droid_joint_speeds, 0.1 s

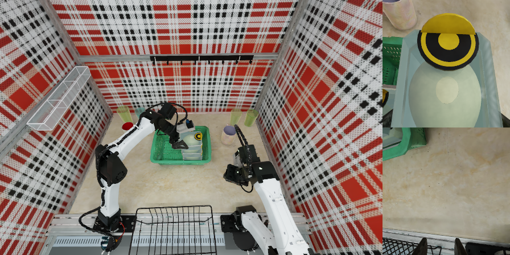R joints 7 50 55 -75 -17 24, 161 -236 170, 28 33 -90, -18 -91 -38, 28. L joints -33 119 118 -64 36 46, 349 -40 204, -4 -68 -74, -100 -2 7, 94. Camera -123 -72 866, 65 1 -76, 0 -100 -1

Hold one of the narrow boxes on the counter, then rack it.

[0.00, 0.00, 0.00, 0.00, 0.00, 0.00, 0.70, 0.00, -0.05, -0.26, 0.15, -0.01, -0.02, 0.00]
